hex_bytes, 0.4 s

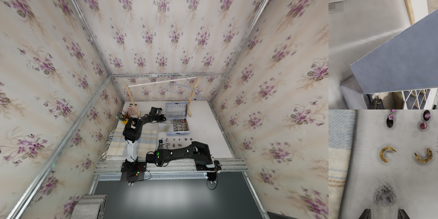R -26 844 224, -2 87 49, 100 0 5, 29. L 18 820 544, 78 58 24, 63 -74 -24, 0. Camera 886, 0 77 64, 100 0 0

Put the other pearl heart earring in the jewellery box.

81B80784D80880380B993800800800800800800FFF
